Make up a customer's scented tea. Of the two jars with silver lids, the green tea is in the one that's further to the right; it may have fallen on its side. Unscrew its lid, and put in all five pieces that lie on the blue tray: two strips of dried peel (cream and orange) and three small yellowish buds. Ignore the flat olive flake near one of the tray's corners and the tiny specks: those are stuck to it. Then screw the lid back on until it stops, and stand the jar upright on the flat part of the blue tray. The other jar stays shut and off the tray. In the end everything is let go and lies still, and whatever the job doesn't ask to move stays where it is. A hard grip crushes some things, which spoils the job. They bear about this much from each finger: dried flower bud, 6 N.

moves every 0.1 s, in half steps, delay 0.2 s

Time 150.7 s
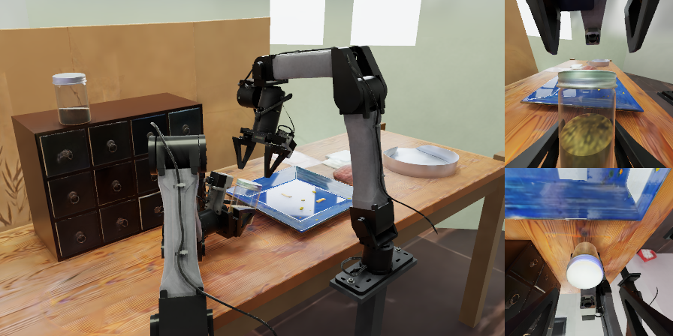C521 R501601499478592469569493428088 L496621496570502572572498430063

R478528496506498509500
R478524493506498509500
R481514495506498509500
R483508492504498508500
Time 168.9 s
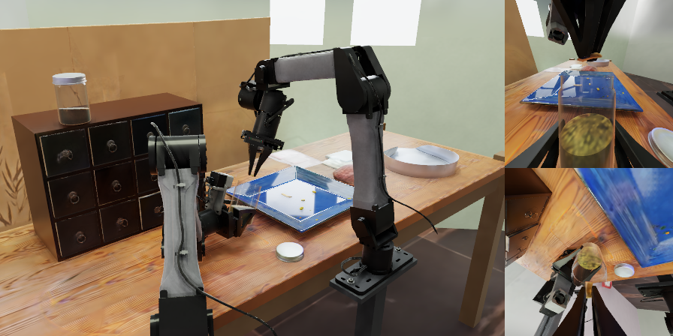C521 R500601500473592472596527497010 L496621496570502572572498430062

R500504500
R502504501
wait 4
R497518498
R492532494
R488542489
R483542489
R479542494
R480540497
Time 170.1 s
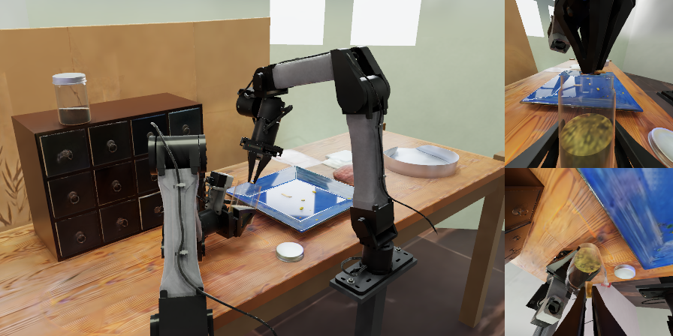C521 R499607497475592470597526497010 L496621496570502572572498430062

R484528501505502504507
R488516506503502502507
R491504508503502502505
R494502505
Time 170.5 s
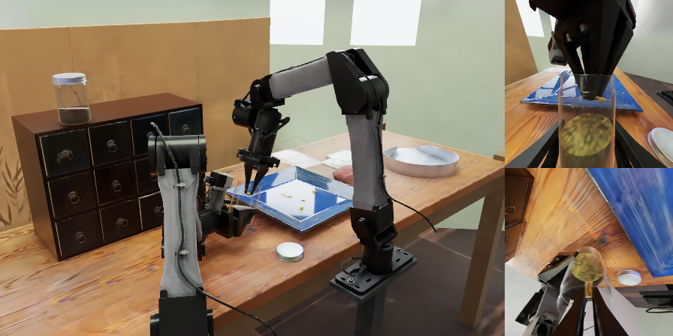C521 R497611496474592471596526498016 L496621496570502572572498430062

R495502504
R498502503
R501492506
R506480509
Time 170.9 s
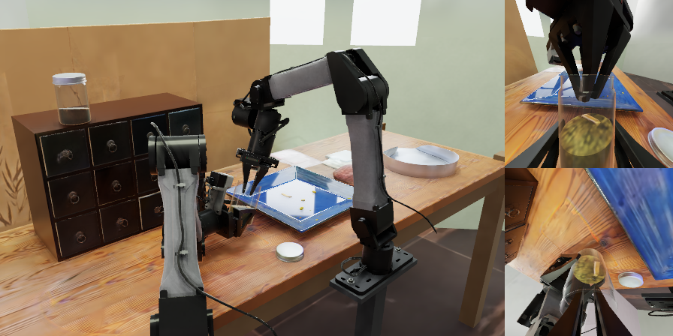C521 R497611496473592472596527497016 L496621496570502572572498430062

R515450519
R524420528
R547420561509480494506
R571438582514460488506
R594478602527436478512
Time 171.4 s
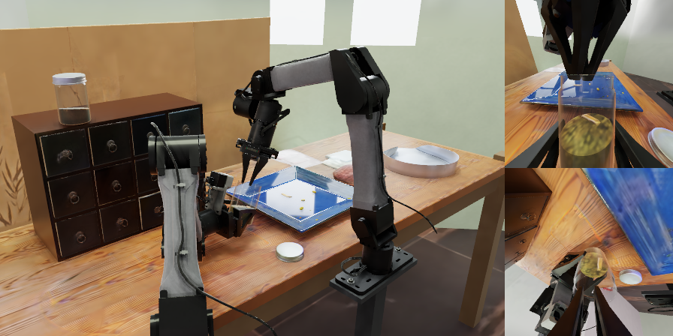C521 R497602502470592475595530498019 L496621496570502572572498430062

R608504612536420472509
R611524615539408469513
R608530622537404468509
R597562614533414470509
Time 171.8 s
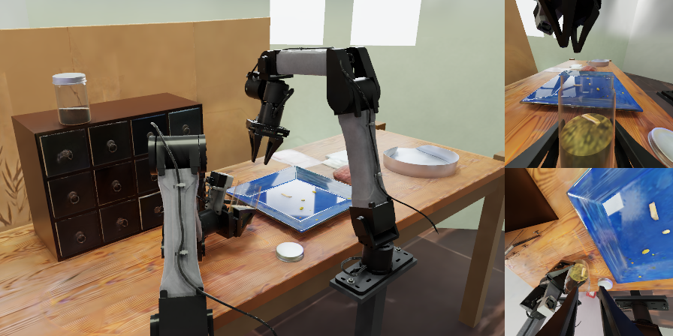C521 R508600521482597484593522528034 L496621496570502572572498430062

R588588602528422473505
R570610583523440480505
R553626573519452485500
R532618557517466491500
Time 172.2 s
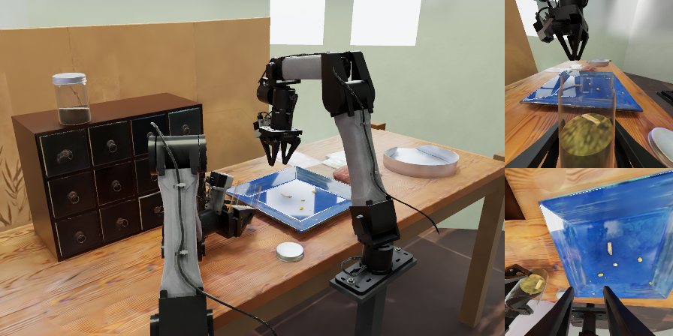C521 R520611535496600493580508560044 L496621496570502572572498430062

R518604546515476494500
R511574538515486497500
R509554534512490497500
R512542527511494496500
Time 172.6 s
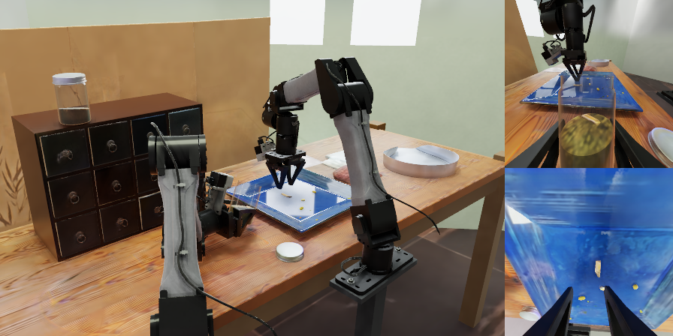C521 R523628538499600496572504569045 L496621496570502572572498430062

R514538521506496495500
R516532515503496492500
R516524512502496494500
R517516511502496494500
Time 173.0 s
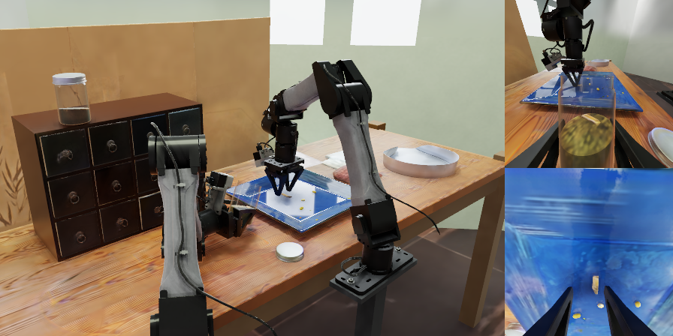C521 R522632540498600499571502570045 L496621496570502572572498430062

R518512509500496493500
R518512506500496493500
R519512505500496493500
R516510505500498493500
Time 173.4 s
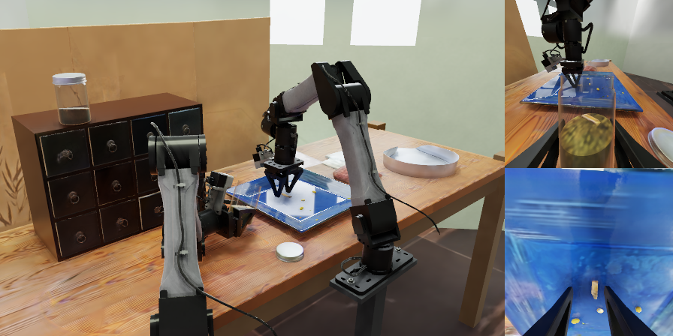C521 R522633541498600500571502571045 L496621496570502572572498430062

R513508503
R507506500
hold
hold
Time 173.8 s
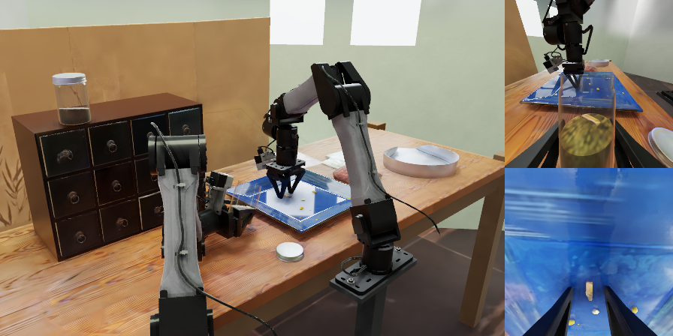C521 R524634542501600500570499571045 L496621496570502572572498430062

hold
R500500500
hold
R500498500499500502462
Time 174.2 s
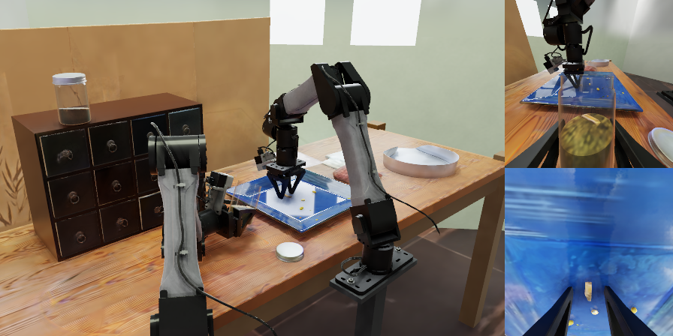C521 R524634542501600500570499571045 L496621496570502572572498430062

R500498500499500502462
R498498499499500502482
hold
hold
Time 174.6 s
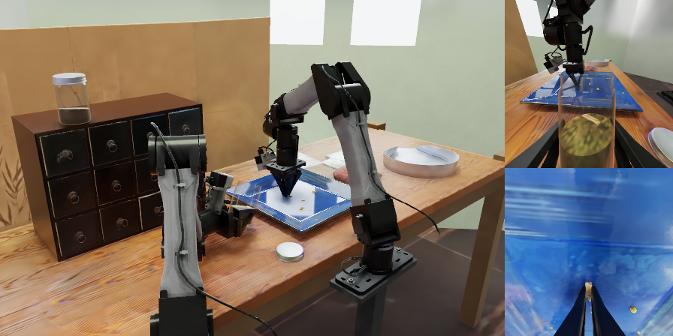C521 R524634542501600500570499571008 L496621496570502572572498430062

hold
R496470495498498503500
R494440491496498505500
R483396472486494515500
R470358457479492527500
R458338430472490537500
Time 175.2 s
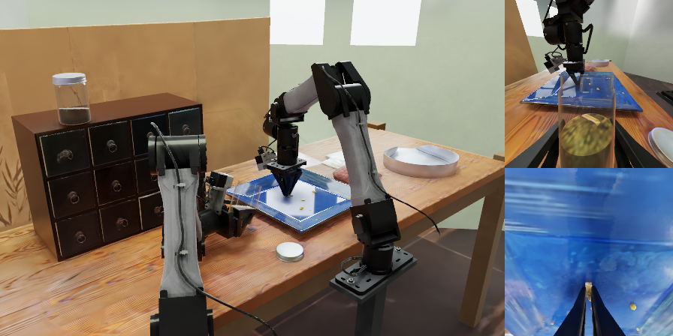C521 R524631541501600498569501572008 L496621496570502572572498430062

R454332405468488539500
R445346375469490537500
R434362356471490535500
R422394338475492529500
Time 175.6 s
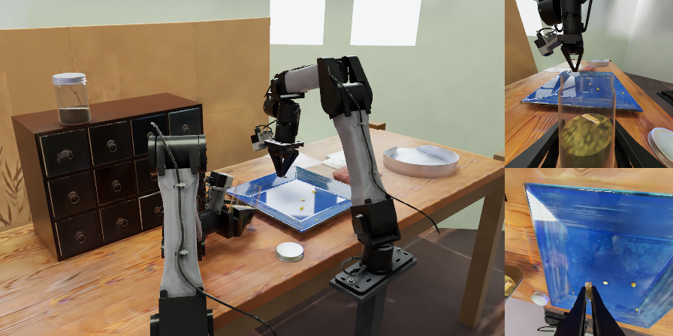C521 R519613535487598486565519573008 L496621496570502572572498430062

R415420332479494524500
R423454341481500518500
R431472362483506515500
R451486412490510513500
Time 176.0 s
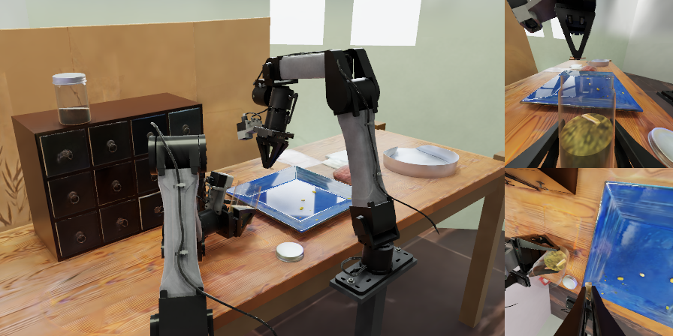C521 R507603512480595475555532577008 L496621496570502572572498430062

R462490454496512515500
R475484483502512514500
R480478493502510514500
R483470492503508515500
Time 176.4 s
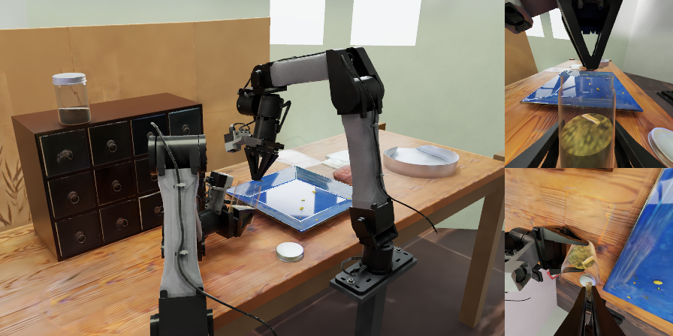C521 R502605501480593470556536574008 L496621496570502572572498430062

R486468492503506512500
R488468489503506512500
R488468489503504512500
R490472490502504511500
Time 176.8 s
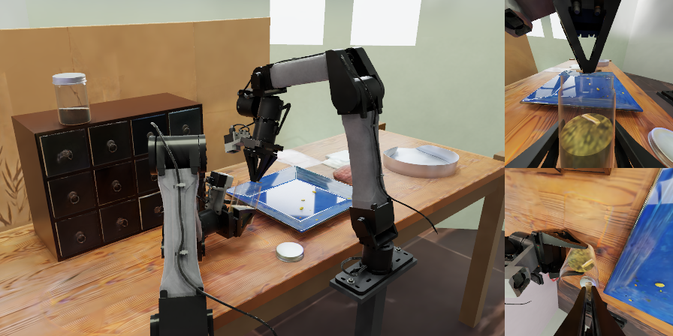C521 R501604501477593472557537573008 L496621496570502572572498430062

R493484492500502507500
R495498496
R497502498
R498504499
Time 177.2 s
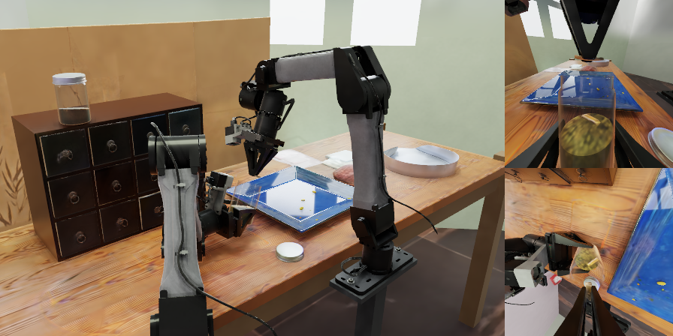C521 R500601501472592473557539573008 L496621496570502572572498430062

R498504499
R500504500
R502504501
R502504501
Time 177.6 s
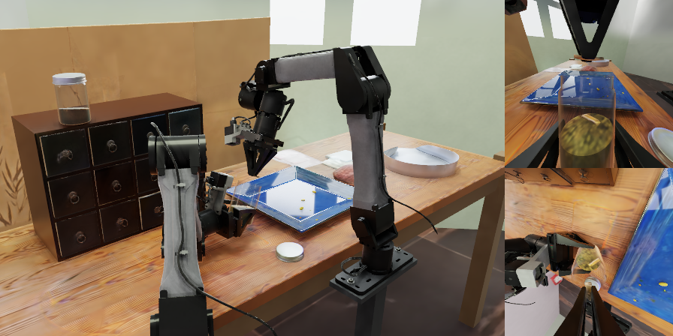C521 R500601500472592472557539573008 L496621496570502572572498430062

R502504501
R502504501
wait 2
R497516498
R492530494
R488542489
R483542489
R480540493
R478538496
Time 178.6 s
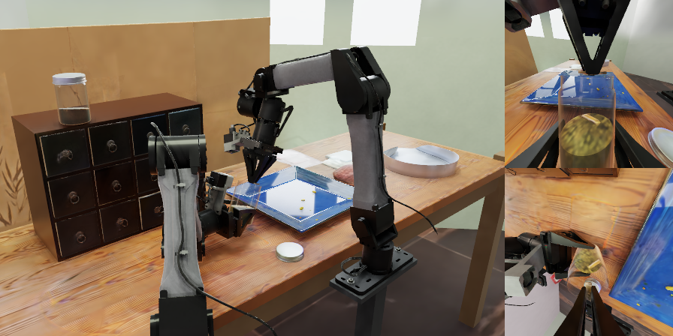C521 R500607498474592470557539573008 L496621496570502572572498430062

R482524501503502502507
R486512505503502502507
R491504508503502502505
R494504505
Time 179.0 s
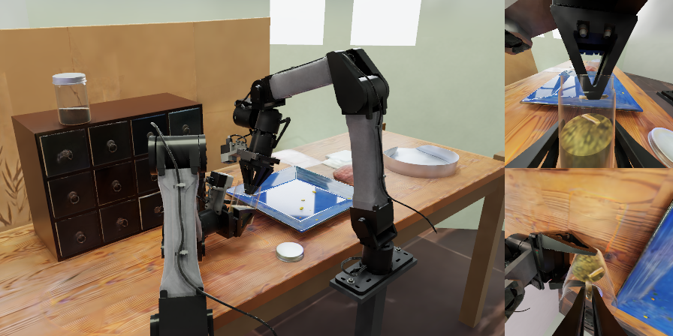C521 R498611496473592471556539573014 L496621496570502572572498430062

R496504502
hold
R502492504
R507482508
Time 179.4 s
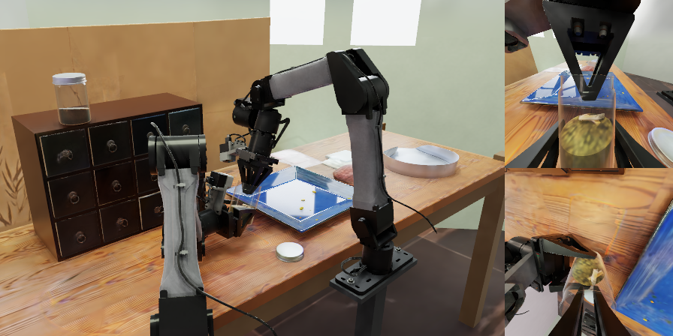C521 R497612497472592472556539573015 L496621496570502572572498430062

R515452517
R525422524
R550418553508494493505
R581432569512488484505
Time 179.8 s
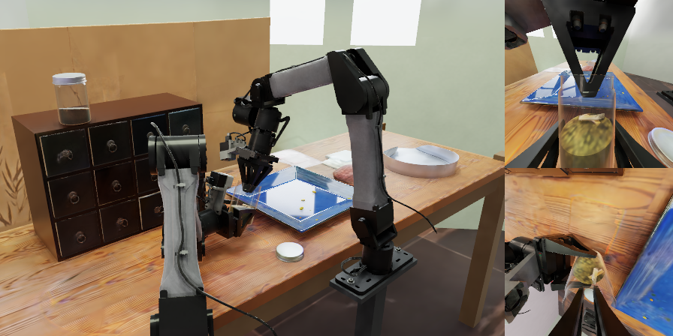C521 R497607499471592473557539573015 L496621496570502572572498430062

R610470584519480472510
R628496593523472463508
R634516597526468462510
R634522605529466462506
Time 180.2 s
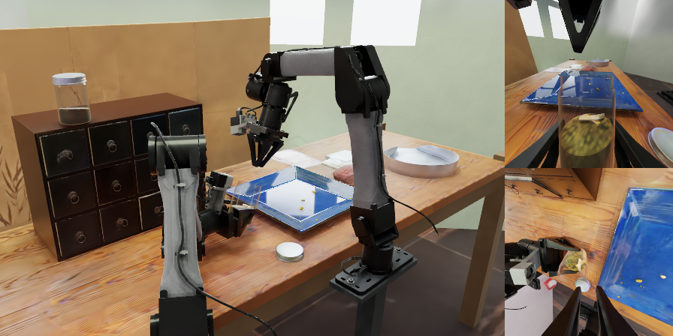C521 R508599513476595482557529577026 L496621496570502572572498430062

R631536605528468466507
R623546609526468469500
R612566610523472477500
R604586607517476481500
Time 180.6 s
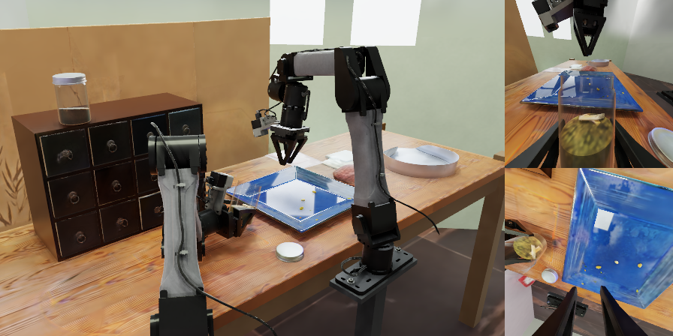C521 R526604528491599492552512584036 L496621496570502572572498430062

R594600594513478483500
R583602586513480487500
R557594564511484488500
R536586545512486491500
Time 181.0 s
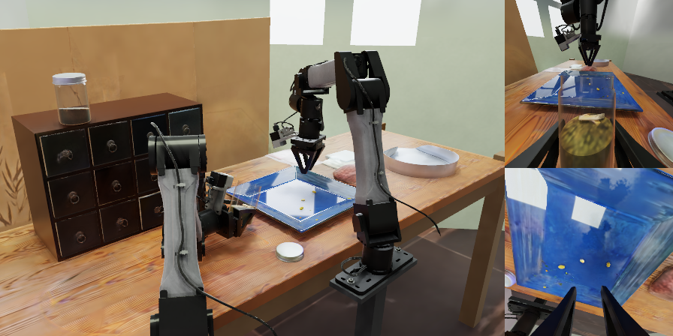C521 R540618542497600496548505588036 L496621496570502572572498430062

R521566529509488492500
R514550521508490493500
R514538521506494495500
R515536514505494494500
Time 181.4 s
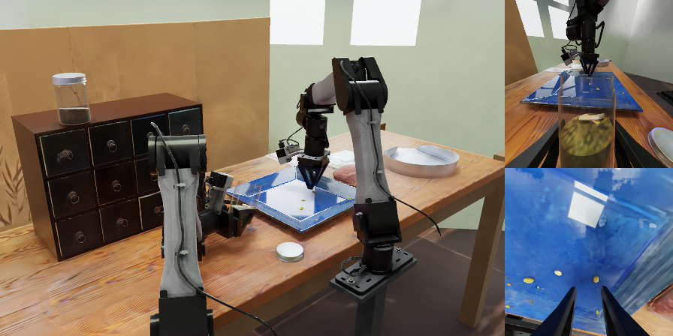C521 R543630545498600498545503590036 L496621496570502572572498430062

R517528511502496491500
R518520506500496493500
R518514506500496493500
R518510503500496493500
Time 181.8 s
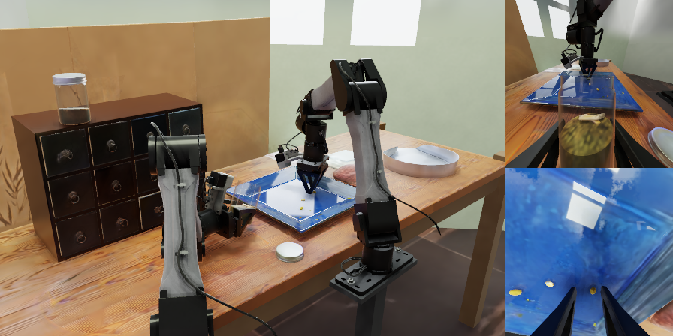C521 R543633546497600500544501590036 L496621496570502572572498430062

R519510502499496492500
R519508502499496492500
R517508501498496493500
R513506500499498494500
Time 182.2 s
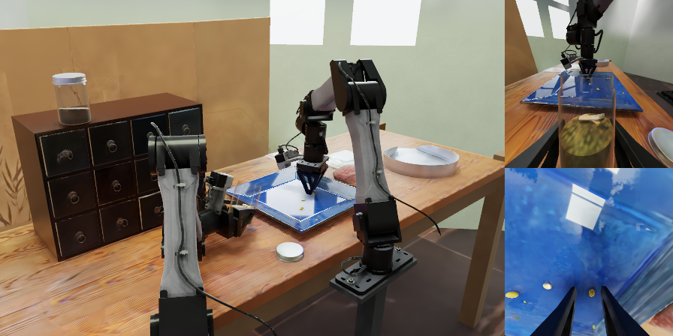C521 R543633547498600501543500590036 L496621496570502572572498430062

R507502500
R504500501
hold
hold
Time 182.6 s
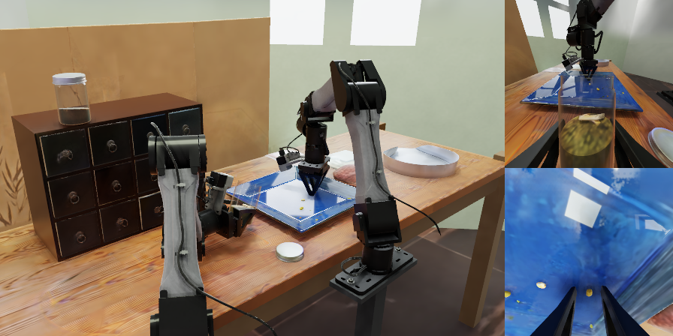C521 R544634547500600500542499591036 L496621496570502572572498430062

hold
hold
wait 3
R498500499499500502472
R498500499499500502472
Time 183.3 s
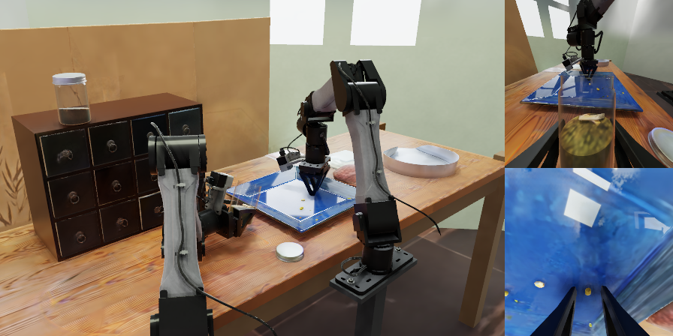C521 R545634547501600501542499591036 L496621496570502572572498430062

R500500500500500500486
hold
hold
hold
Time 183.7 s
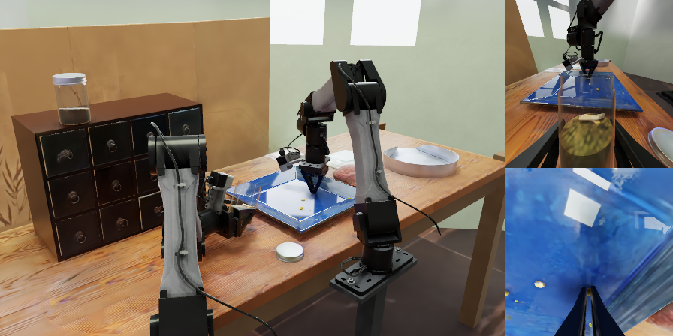C521 R545634547501600500542499591007 L496621496570502572572498430062

R495472494497506500500
R490442490494510501500
R467406465482536507500
R443376446474560511500
R422364418465576516500
R412360395457584520500
R405366377457584520500
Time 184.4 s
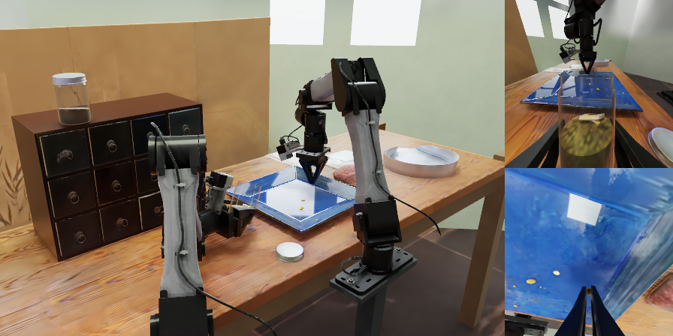C521 R540622545498600494559506580007 L496621496570502572572498430062

R403368370461582521500
R391382362470572520500
R384396361474562518500
R382424357475552513500
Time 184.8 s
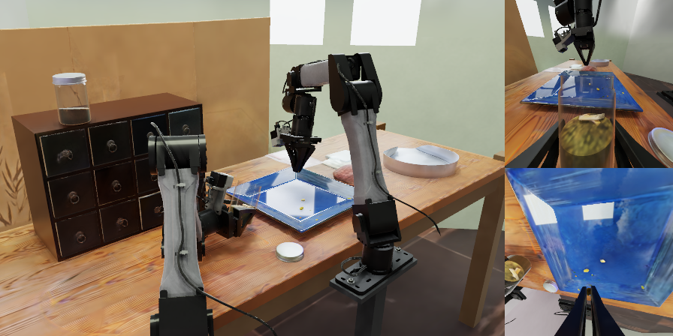C521 R526608530486597480582523553007 L496621496570502572572498430062

R387448358471546508500
R397470374475540506500
R405480390482536507500
R432486431493530510500
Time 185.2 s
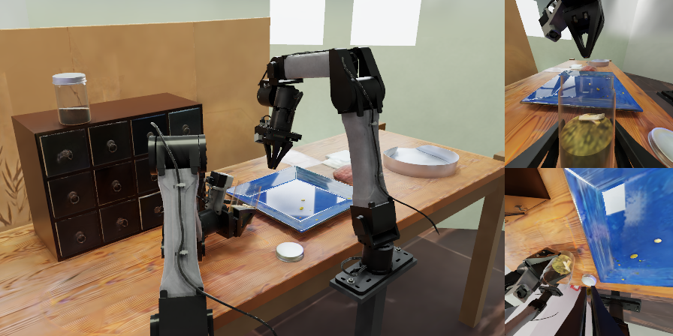C521 R509603509481594472589529535007 L496621496570502572572498430062

R453486462499524512500
R473480487502518514500
R482476494503512512500
R485470493503508512500
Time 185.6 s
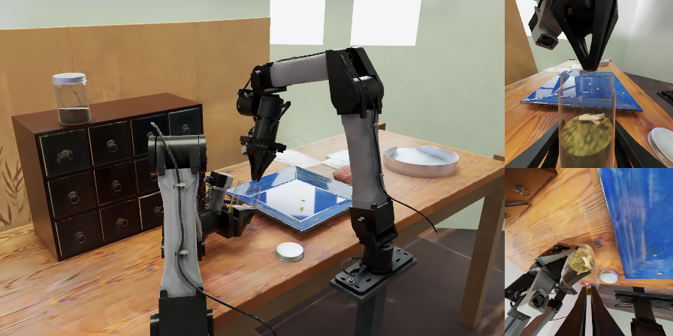C521 R502605501480593469592529526007 L496621496570502572572498430062

R487468490503506512500
R487468490503504512500
R488468489503504512500
R490472490503504510500
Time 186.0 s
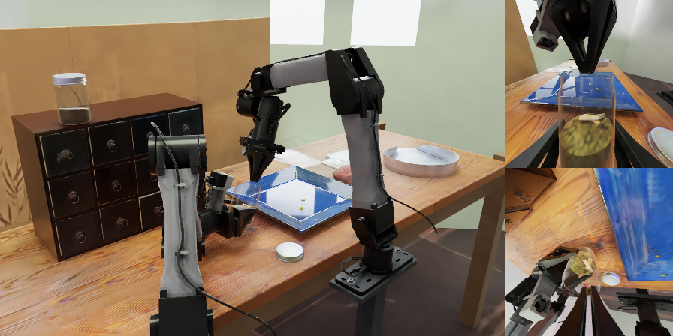C521 R501605501478593470593530524007 L496621496570502572572498430062

R495484494501502506500
R495496496
R497504498
R498504499
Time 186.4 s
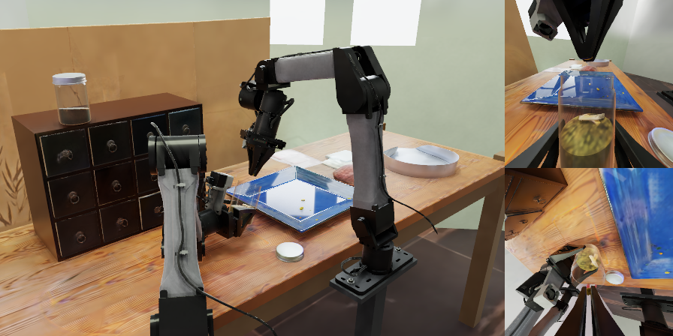C521 R500601501473592472592534522007 L496621496570502572572498430062

R498504499
R500504500
R500504500
R502504501
R500504503
R500504503
R502504501
R497518498
R492532494
R488544489
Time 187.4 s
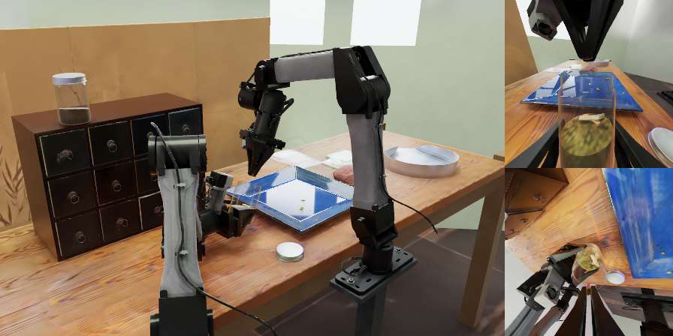C521 R500601500473592472591534523007 L496621496570502572572498430062

R486546489
R482546494
R481544495
R484530501503504502507
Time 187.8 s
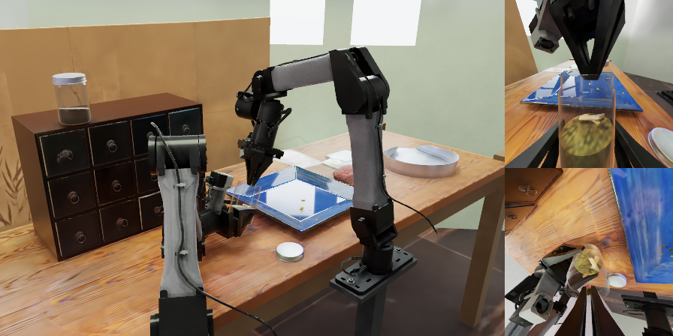C521 R499608497475592470592533523007 L496621496570502572572498430062

R489518504503504502507
R492508507
R496506505
R499504502
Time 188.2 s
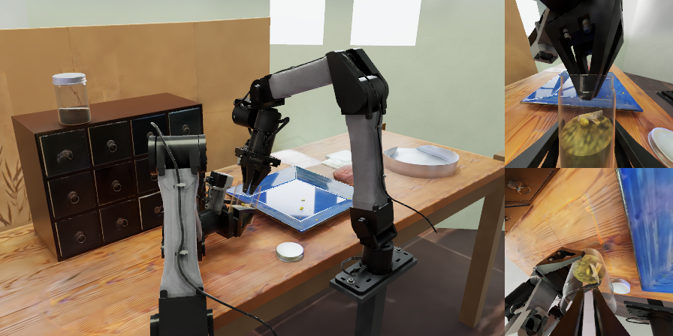C521 R497611497473592472591534523013 L496621496570502572572498430062

hold
R502492504
R507482508
R515452517
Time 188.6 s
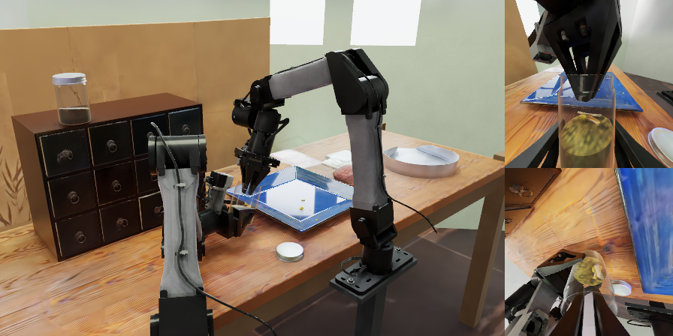C521 R497612497473592472591534522013 L496621496570502572572498430062

R523422523
R551414542503520490507
R581428549504540478507
R612464550503566462513
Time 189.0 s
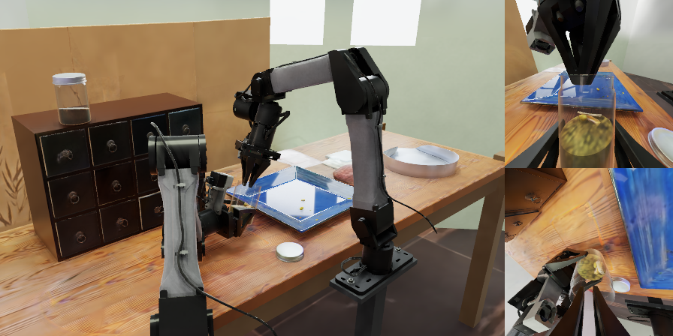C521 R497604501470592475592535520017 L496621496570502572572498430062

R626478553510584454510
R630494557515594451514
R636514556516598449509
R627558551514590453510
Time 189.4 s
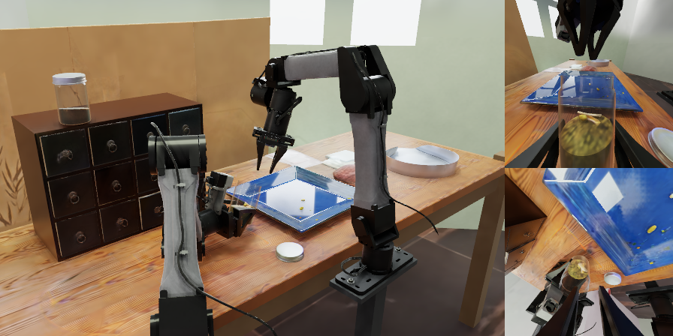C521 R511601510478597485597520486034 L496621496570502572572498430062

R610590554514578458506
R581604549517556468505
R557606551520540477500
R535594547520524487500
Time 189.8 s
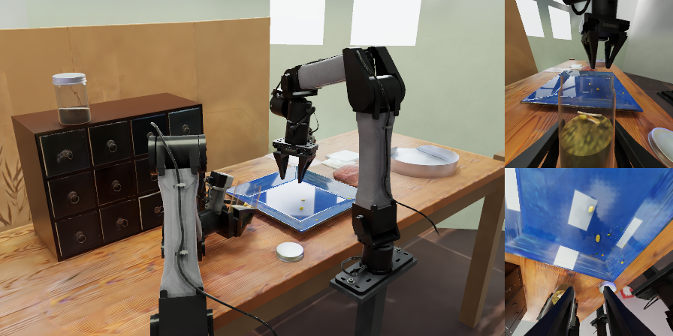C521 R528615514495599490586499449044 L496621496570502572572498430062

R521586541517516491500
R513564535513508493500
R510546533512506494500
R512534527510504493500
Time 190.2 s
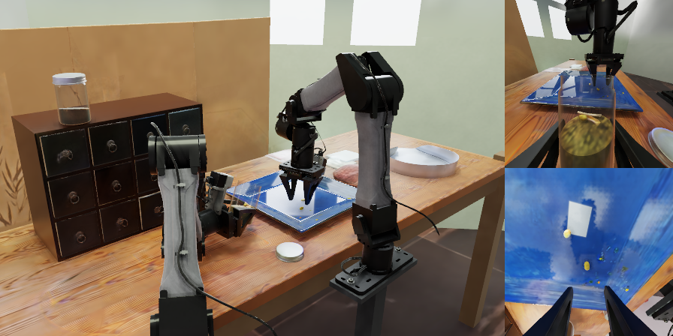C521 R531629517498600494581498441045 L496621496570502572572498430062

R515532519508504493500
R517524513506504492500
R517516513504502491500
R519508512504502491500
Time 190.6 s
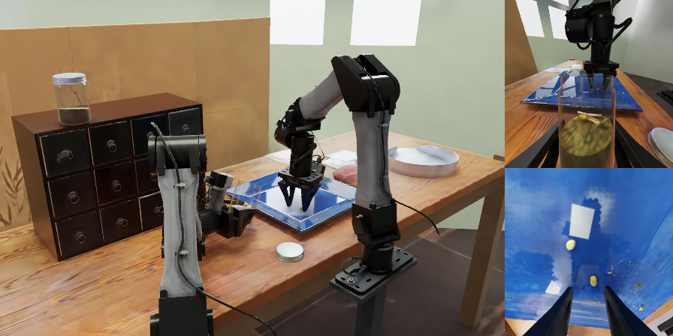C521 R530633518497600497581501441045 L496621496570502572572498430062

R519506512503502490500
R518504509502502491500
R520504507502502491500
R518504506502502491500
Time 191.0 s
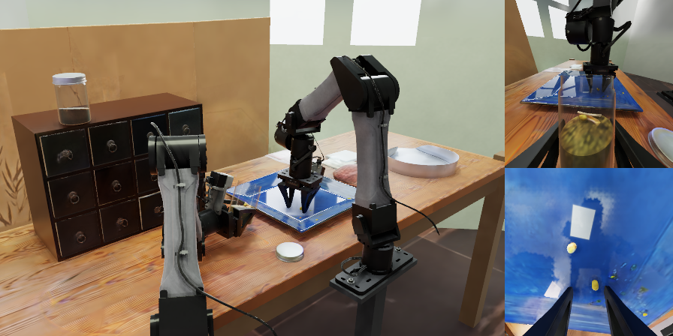C521 R530634519497600498581501441045 L496621496570502572572498430062

R517504508502502491500
R514502505500502493500
R506502502
R504502501
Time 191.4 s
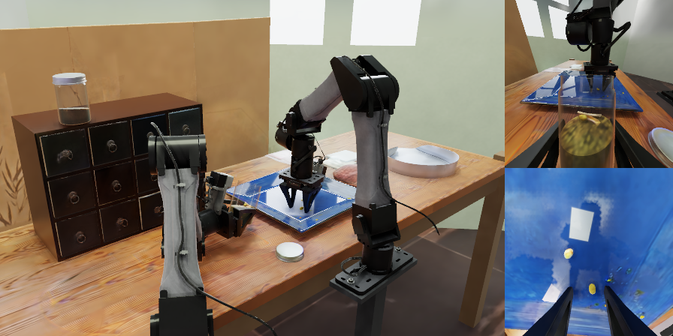C521 R532634520500600499580500440045 L496621496570502572572498430062

R504502501
hold
hold
hold
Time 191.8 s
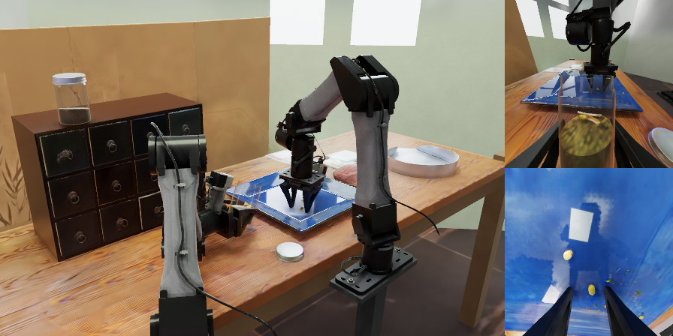C521 R532634520500600499580499440045 L496621496570502572572498430062

hold
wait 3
R501502498500500500463
R501502498500500500463
R496502499500500503481
